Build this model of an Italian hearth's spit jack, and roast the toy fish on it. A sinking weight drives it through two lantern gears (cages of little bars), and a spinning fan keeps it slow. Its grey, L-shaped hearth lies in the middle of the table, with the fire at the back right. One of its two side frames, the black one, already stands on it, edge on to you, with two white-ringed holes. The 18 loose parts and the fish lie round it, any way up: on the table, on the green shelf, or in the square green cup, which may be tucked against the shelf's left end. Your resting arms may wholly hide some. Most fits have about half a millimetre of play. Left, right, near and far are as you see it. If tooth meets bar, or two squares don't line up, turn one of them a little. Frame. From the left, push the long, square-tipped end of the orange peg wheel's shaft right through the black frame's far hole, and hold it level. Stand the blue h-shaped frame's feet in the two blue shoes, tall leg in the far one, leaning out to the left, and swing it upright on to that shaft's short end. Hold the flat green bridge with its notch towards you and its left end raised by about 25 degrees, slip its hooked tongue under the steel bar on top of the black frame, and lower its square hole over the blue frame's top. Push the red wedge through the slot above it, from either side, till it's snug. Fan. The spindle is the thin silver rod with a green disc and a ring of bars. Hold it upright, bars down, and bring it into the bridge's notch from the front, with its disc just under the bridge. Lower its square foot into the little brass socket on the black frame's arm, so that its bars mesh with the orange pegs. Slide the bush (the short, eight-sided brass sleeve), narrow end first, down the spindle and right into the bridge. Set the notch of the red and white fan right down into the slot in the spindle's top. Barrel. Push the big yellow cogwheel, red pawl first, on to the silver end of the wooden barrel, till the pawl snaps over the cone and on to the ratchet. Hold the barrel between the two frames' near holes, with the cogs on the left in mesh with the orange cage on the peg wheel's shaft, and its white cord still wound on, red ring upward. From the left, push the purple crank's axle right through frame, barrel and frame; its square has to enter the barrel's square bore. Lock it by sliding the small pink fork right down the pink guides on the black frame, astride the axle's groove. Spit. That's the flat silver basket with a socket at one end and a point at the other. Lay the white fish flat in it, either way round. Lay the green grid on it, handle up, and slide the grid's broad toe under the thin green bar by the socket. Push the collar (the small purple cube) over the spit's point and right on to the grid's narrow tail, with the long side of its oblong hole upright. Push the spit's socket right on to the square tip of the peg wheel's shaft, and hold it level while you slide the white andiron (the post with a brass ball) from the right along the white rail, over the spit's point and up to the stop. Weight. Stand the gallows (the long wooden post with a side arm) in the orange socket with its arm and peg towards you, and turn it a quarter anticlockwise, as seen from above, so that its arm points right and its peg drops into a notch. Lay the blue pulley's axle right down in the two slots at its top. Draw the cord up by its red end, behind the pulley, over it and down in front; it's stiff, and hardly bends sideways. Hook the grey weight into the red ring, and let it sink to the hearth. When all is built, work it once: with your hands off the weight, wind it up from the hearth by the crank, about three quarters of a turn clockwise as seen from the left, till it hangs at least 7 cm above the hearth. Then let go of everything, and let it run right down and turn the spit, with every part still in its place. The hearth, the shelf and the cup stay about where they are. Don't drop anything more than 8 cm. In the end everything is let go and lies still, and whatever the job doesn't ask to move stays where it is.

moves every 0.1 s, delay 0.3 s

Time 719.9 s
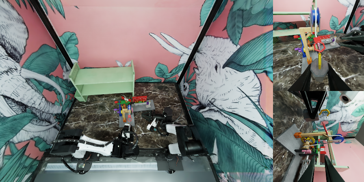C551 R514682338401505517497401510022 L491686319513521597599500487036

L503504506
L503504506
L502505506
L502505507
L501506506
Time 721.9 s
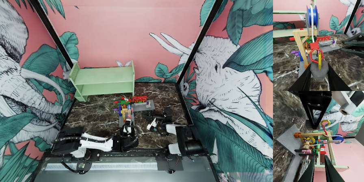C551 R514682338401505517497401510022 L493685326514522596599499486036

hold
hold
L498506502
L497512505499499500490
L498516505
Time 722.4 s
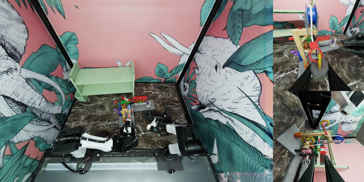C551 R514682338401505517497401510022 L493686326515522596599498485036

L500516504
L502512503
L502509504
L502507505
L502507505
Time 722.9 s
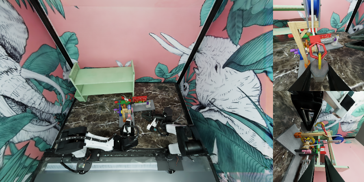C551 R514682338401505517497401510022 L492691328513523596599500486036

L502508505
L502508505
L502508506
L503507506
L503507506
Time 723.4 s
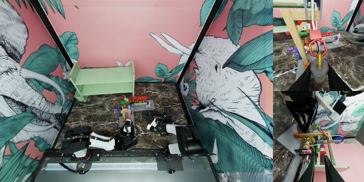C551 R514682338401505517497401510022 L492696330513523596599500487036

L503506505
L503505506
L503505506
L503505507
L503506507
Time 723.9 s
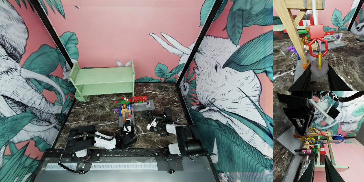C551 R514682338401505517497401510022 L491699332513523596599500487036

L503506507
L503507507
L503507507
L503508506
L504507504
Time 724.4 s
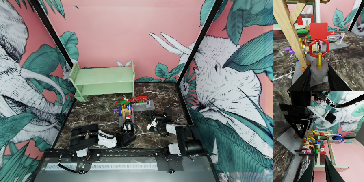C551 R514682338401505517497401510022 L491700336512522597599499488036

L504507504499503500490
L504508504499503501490
L504508504499503501490
L504507502499503501490
L504507500498504501490
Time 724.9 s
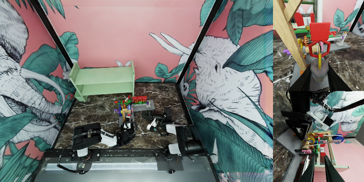C551 R514682338401505517497401510022 L491702339511522597599498489036

L504506498498504501490
L504505498498503501490
L504505498498503501490
L504505498498503500490
L503504498
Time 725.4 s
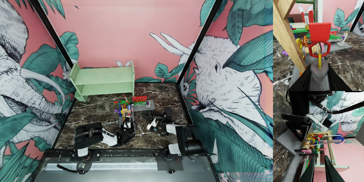C551 R514682338401505517497401510022 L491703340511522597599498489036

L502504499
L501503499
L500503499
L499502499
L499502500
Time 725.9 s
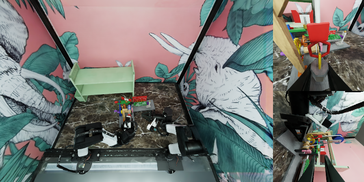C551 R514682338401505517497401510022 L492703340514523596599498487036

hold
hold
hold
hold
hold
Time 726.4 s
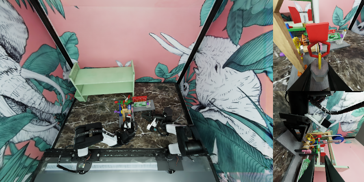C551 R514682338401505517497401510022 L491704340514524596599499486036

hold
hold
hold
hold
L500498500501500500515
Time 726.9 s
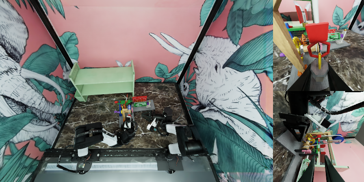C551 R514682338401505517497401510022 L491704340514524596599499486036

L500498500501500500515
L500492493501500498514
L498489485501500499500
L496489478
L495490472
L488495476495504503500
